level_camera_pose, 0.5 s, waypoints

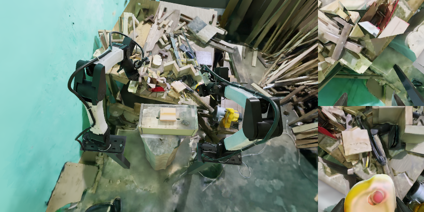R 253 814 532, -31 79 52, 89 6 45, 55. L -127 799 604, 21 97 14, 42 4 -91, 50. Camera 1020, 2 89 46, 100 -2 0
R563703383469579552589506545055 L468700401521597514542504409050

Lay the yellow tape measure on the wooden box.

R549704357496579562600504501049 L446702428531592524561500421050
